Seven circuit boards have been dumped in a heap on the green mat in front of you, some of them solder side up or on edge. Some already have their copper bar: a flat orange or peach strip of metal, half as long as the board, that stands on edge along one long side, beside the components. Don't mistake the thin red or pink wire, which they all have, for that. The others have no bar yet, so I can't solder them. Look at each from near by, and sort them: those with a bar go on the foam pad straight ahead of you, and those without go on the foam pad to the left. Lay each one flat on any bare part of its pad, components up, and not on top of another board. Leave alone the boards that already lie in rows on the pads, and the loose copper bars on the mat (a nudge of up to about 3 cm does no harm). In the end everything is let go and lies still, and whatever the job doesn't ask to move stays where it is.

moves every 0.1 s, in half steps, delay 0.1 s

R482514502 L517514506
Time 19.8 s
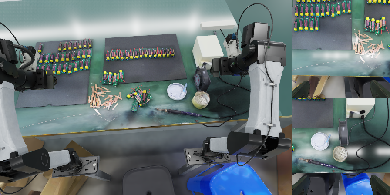C561 R573644359494588546600503507092 L397640346493587548600503509092

R465526504 L535528510
R445538504498498502500 L553540514498500498500
R440536499 L557540512
R438536499500504500500 L559540513500494498500
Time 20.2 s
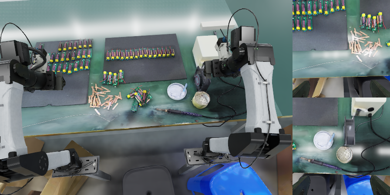C561 R565651361491590543599504512092 L405647349496589546600502504092

R440536499500504500500 L559542513498492498500
R441538502500506502500 L557542514498492496500
R441540502498506502500 L557542516498492496500
R460524500500506502500 L537530512498492496500
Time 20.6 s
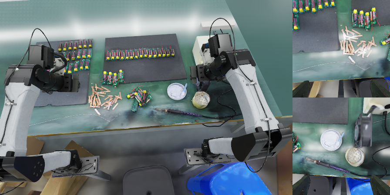C561 R553659361490591541599505514092 L416655352499590544600501501092

R459526504498504502500 L539534512496492496500
R453536509496502502500 L546542517494494495500
R441548508492500501500 L558552520492498495500
R437552507488498503500 L560554521489500493500
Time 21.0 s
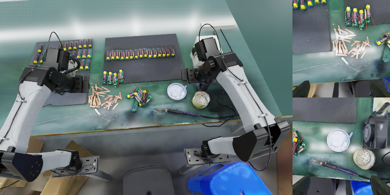C561 R544665362488592538599507515092 L425662354501591541600499500092

R437550507487496505500 L562554519489502493500
R451538507492498503500 L549542515491500493500
R449538502487494507500 L551542514487502491500
R441538504483490508500 L557542514485506486500
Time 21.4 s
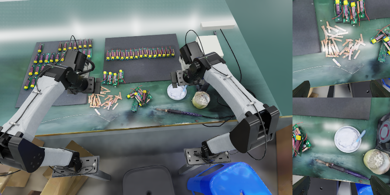C561 R536673363487594532598508517092 L433670356503594535600498497092

R435540505481488510500 L563542517482510484500
R433534505480486514500 L565538517482512482500
R437516509486486517500 L560526519484512480500
R436506513488486519500 L560512523488512479500
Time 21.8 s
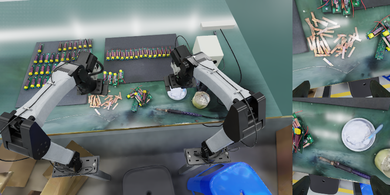C561 R530682361485597519597512520092 L440680357508597523600493493092

R440502514490484517500 L556504522492512479500
R442502512490484515500 L554504520492514481500
R457494509496486514500 L543496515496512485500
R461492506497488512500 L538494516497510488500
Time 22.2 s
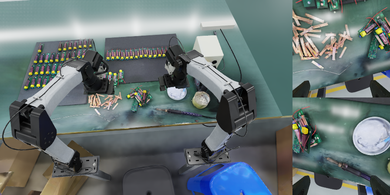C561 R523686362479597509595519523092 L447685359517598514598485489092

R463490506497488512500 L535492514499510488500
R465492508499490510500 L531494513499508490500
R467492506499490508500 L529494513499508490500
R467490506499490508500 L529494515501508492500
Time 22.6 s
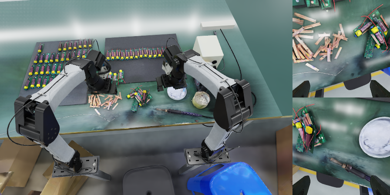C561 R521687362476597506594521525092 L449686359519598511598482488092

R469490509499490508500 L529492513501506492500
R469492507499492508500 L529494513501506492500
R469492507501492508500 L530494515501506492500
R471490507503492506500 L527492515503504492500
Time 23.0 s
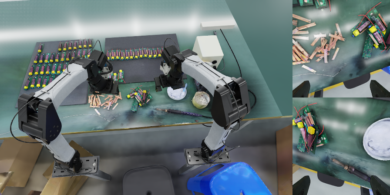C561 R518689362475597504594523526092 L451687359521598508597481486092

R475486509503494506500 L523488515505504492500
R479484510503494506500 L519486514505502492500
R481484512505496507500 L517486514505502494500
R481484510505496507500 L517486514505502494500
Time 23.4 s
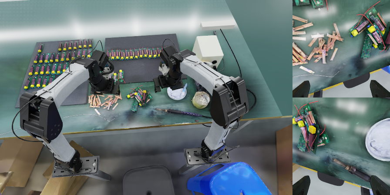C561 R517689362475597502594523527092 L452688359521597507597480486092

R481484510505496507500 L517486514505502494500
R483486508503496506500 L513488511505502494500
R489490505 L509492507
R496496502 L504496502
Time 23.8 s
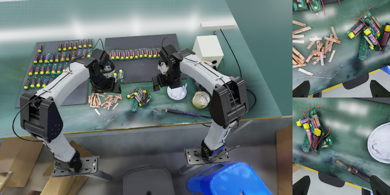C561 R515688363473596504593525528092 L454686361523597509596478485092

hold
hold
hold
R508500505500500500493 L521504506500500500491
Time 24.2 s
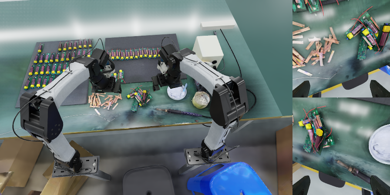C561 R515687363472596504592526529092 L455686361524597509596478484092

R517498510500500502493 L543508511502500500491
R523496513501502506489 L565512515502498500486
R527494515501504510492 L573516516500494502490
R523496511501504510500 L555512516500492504500
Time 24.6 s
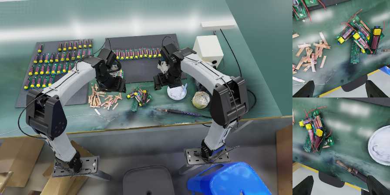C561 R516687365470595504591528529079 L466687363526596510595476480074

R525496507500504516492 L550512518503490506491
R526496503500504522492 L550512520505488507491
R532496500497506530488 L554512522509488507487
R531490495498508536492 L550516520509488507490
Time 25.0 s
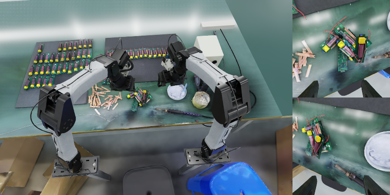C561 R519688369461592506589537526067 L477689366526596512595477479061

R527484495500508540493 L540514519511486507494
R525482493500506540500 L534512518511486507500
R523484492500504538500 L528510517511486509500
R521484490500504536500 L524510519511486509500
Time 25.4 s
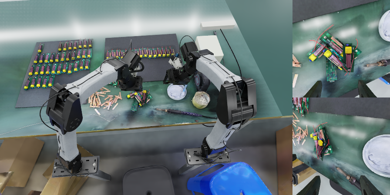C561 R523686372446584509583551522061 L485690367525595517595478480056

R512486485499502526500 L508510515509488509500
R510484485500500522500 L504508515509488507500
R511484489500500518500 L504506515509488507500
R515488490500502514500 L505508513507490507500
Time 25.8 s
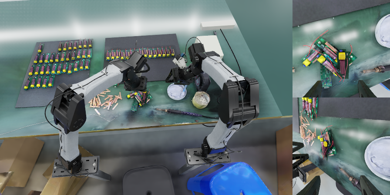C561 R525685373436576509576561520061 L490691369524595522596480481056

R515492490501502512500 L505510511505492507500
R513496489499502510500 L503508512505492507500
R513496489499502508500 L503506512505492507500
R511498487 L505504511506492505500
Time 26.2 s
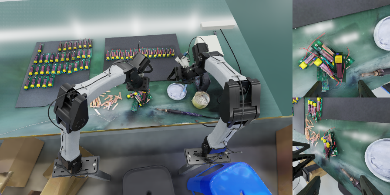C561 R526684374432573511573565520061 L492692370523594524596482481056

R507500487 L507506511504492504500
R507500487 L501506510504492504500
R507502487 L495506510503492506500
R507502487 L491506507501492506500
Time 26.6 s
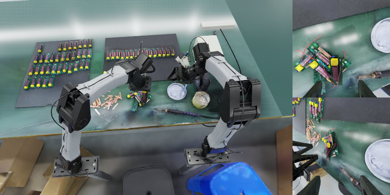C561 R527684374431572511572566520061 L495692370523594525597482481056

R507500489 L491504507501492506500
R503496492 L489504505502494504500
R503494494 L488506503501494506500
R500496496 L488506501501494506500
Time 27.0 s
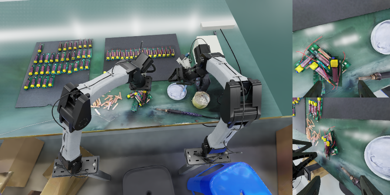C561 R527684372431571510572567519061 L495692371522594526597482482056

L490506501
L494506499
L496506498
L498506496
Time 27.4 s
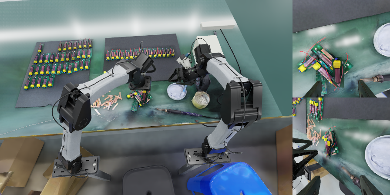C561 R527683372431571511572567519061 L494692372520594528598484484056

L498504496
L498504496
L498504498
L498504498
L498504498
L498504498
L498504498
L498504498
L498504498
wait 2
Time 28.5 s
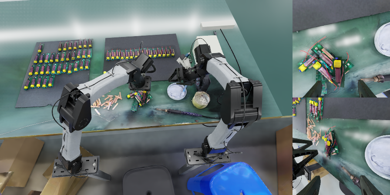C561 R527684372431571511572567519061 L493693371519594527598485485056

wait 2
L502522502
L502546502496502502500
L504558504
L504558504
L506548505
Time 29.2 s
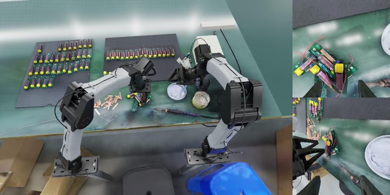C561 R527684372431571511572567519061 L493701372517595525598486485056

L506540505
L507532507
L505530507
L507520509
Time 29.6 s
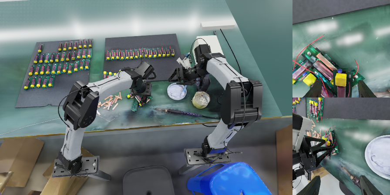C561 R527684372431571511572567519061 L494708372517595525598486485056

L509514509
L511504511502500496500
L512496515505500494500
L511498513505500494500
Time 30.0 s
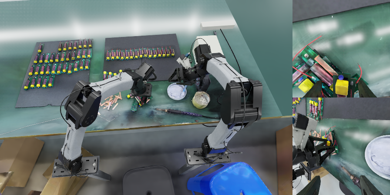C561 R527684372431571511572567519061 L494709373517595525598486485056

L509498511503502494500
L507500509
L505500507
L508500505502502498481
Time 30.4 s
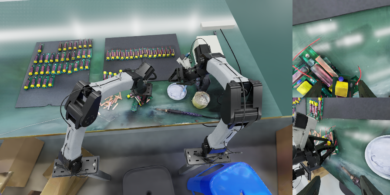C561 R527684372431571511572567519061 L495709373518595526598486485056

L507500507502500498481
L506500505500500498491
L504500504
L504500502
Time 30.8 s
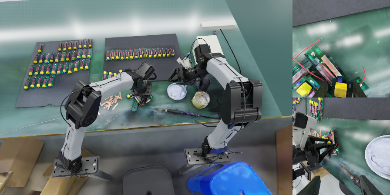C561 R527684372431571511572567519061 L495709374518595527598486485038

L506500503
L506500503500502498480
L506500503500502498480
L504500500500502498488
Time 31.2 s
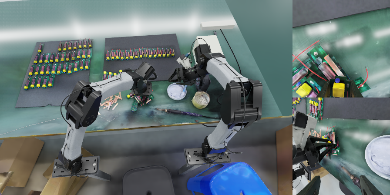C561 R527684372431571511572567519061 L495709374519594527598485485030

L502500498500502498489
L502500498500500500489
R487504494 L498478496
R471506489500498496500 L496456496
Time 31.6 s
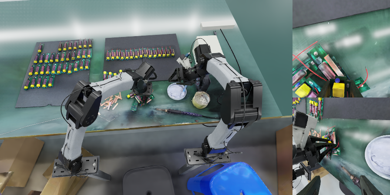C561 R527684372431571511572567519061 L496709374519594527598485484030

R460510483501498492500 L490432499
R450510480501496488500 L491406509506498497490
R454512481500498484500 L470404513509498495490
R458514481500498478500 L454402517511498493490
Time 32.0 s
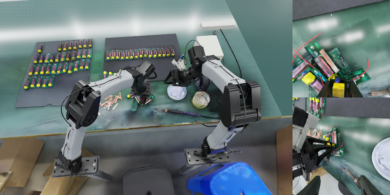C561 R520685369433574509573564523061 L494706371516597521598487484030

R463514486503498474495 L427410524513498493490
R467512490505498472495 L413422525513498495490
R474508497507500475500 L412442512510498497490
R476504501509498475500 L413462506508500501490
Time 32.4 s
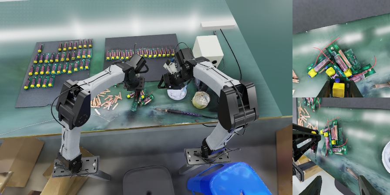C561 R513689365442581507580555526057 L482699375517596523598485487030

R475500505509498473500 L413468506506500501490
R473498507509496471500 L408466510508500501490
R481500512508498479500 L433462509510500499490
R481508512507498475500 L433462507510500499490
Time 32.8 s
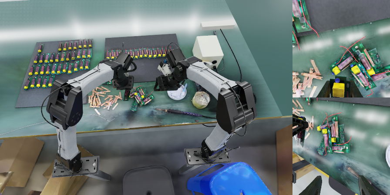C561 R510688363451587508584545531057 L469701377515597521598487489030

R479514510505498470500 L427464506508500499490
R469514507508494467500 L411466508506498501490
R479510512507498475500 L429464508508498501490
R480510514509498473500 L431466502508500503490
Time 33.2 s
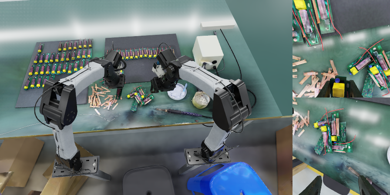C561 R506690361461592507587535535057 L459701379515597521599487491030

R481510512509498471500 L426468500506500503490
R471512509510494467500 L411470500506500505490
R479510510509496475500 L428468500506498503490
R478510514509496473500 L430470498506500505490
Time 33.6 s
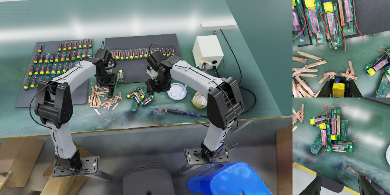C561 R503691359474596508589521540057 L446702381513597520599488493030

R477510510509496469500 L428472498506500505490
R467512508510494467500 L417474501503498506490
R465514506512492463500 L407478502501494508490
R465514508512494463500 L407482504501494508490
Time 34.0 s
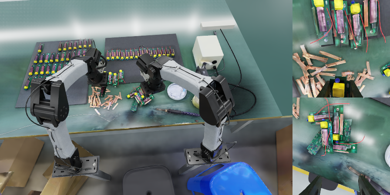C561 R500692358486599508589509544057 L436702382512598518599489495030

R472510513513496469500 L429480506503496508490
R472510513513496471500 L431484508503496508490
R473510511513496469500 L428488512501496510490
R467512508513494469500 L422492516501494512490
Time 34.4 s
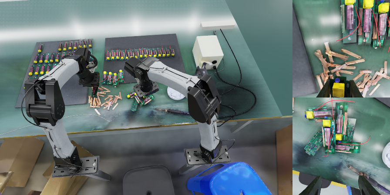C561 R496693357501599510587494549057 L425703382509598516600491498030

R467514506513494471500 L420492515500492514490
R471514509513496475500 L428490512500494514490
R473512511512496479500 L432488513500494514490
R477510510512498483500 L438486511500494514490
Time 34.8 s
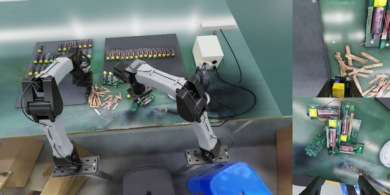C561 R492694356513598513583482552057 L415705384507599514600493502030

R477510508509498487500 L443486510500494514490
R483510510509500491500 L457484507503496512490
R489510511507500493500 L459482508503496510490
R493510511507500495500 L461482508503496510490
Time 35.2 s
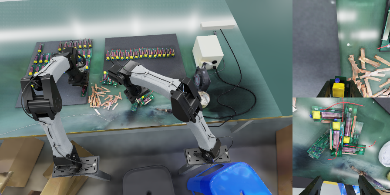C561 R489695355517597515582478553057 L408707385504599512600496504030

R493508509505500494500 L463482508503496510490
R493510509505500494500 L463482506501496510490
R493510509505500494500 L465482504501496510490
R495510506505500494500 L465482506503496510490
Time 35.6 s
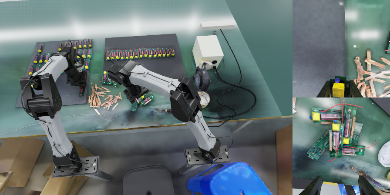C561 R489695356517597516582477552057 L406707385503599511600496506030

R498504504 L465482504503496510490
L465482504503498510490
L467480504503498508490
L473480503503498508490
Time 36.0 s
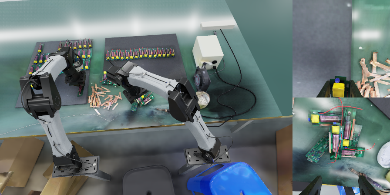C561 R489696357519597518582474552057 L403708386502599510600497506030

L477478504505498509490
L482478502505498509490
L482478502503498508490
L482478502503498508490
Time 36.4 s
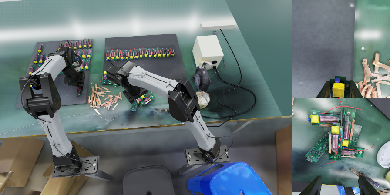C561 R489696357519596518582474552057 L402708386502599510600498506030

L484478502505498507490
L488482503506498505490
L494482501
L498484504
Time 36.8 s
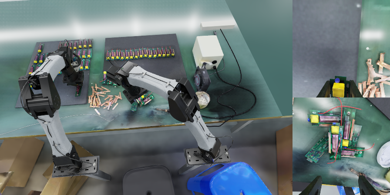C561 R489696357519596518582474552057 L400708386499600510600500507030

L502484504
L502486502
L502490502
L502496500
